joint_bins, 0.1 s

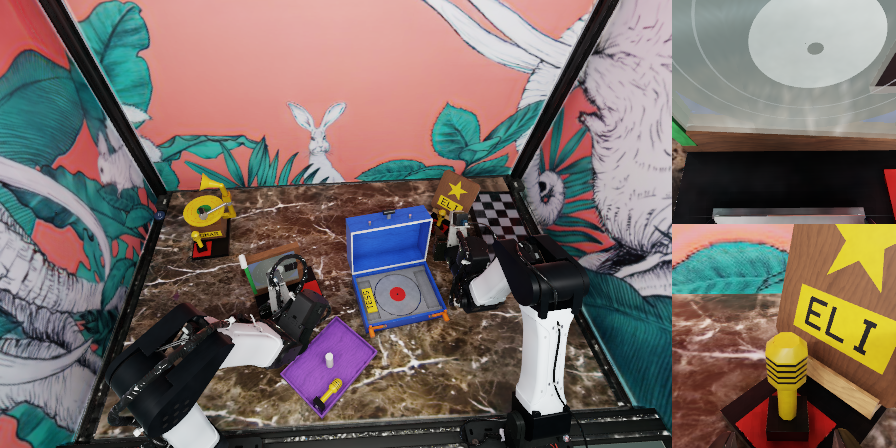R joints 6 125 43 70 4 2, 500 -272 54, 98 0 -21, 0 -100 0, 41. L joints -42 96 32 11 -45 -45, 320 175 34, 78 24 -58, 30 -95 0, 63. Camera -86 54 827, 63 -3 -78, -6 -100 -1

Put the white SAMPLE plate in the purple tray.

128 128 128 128 128 128 112 128 120 132 115 128 128 57
